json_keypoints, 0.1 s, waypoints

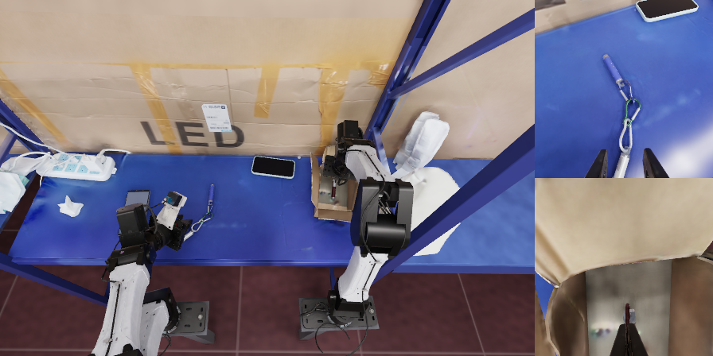R 409 -273 70, 31 -6 -95, -21 -98 0, 3. L 244 194 101, 66 -39 -64, -49 -87 1, 30. Camera -110 -15 897, 52 -3 -85, -3 -100 2
{"right": {"points": [372.1, -266.0, 183.8, 411.2, -261.8, 69.8, 406.4, -284.6, 69.7]}, "left": {"points": [164.0, 240.8, 177.4, 231.4, 172.7, 100.9, 256.1, 216.2, 100.4]}}

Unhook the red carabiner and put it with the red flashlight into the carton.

{"right": {"points": [367.4, -266.3, 176.0, 400.3, -262.7, 60.3, 396.4, -282.3, 60.3]}, "left": {"points": [162.9, 240.4, 176.5, 230.7, 172.4, 100.3, 255.6, 216.1, 100.0]}}
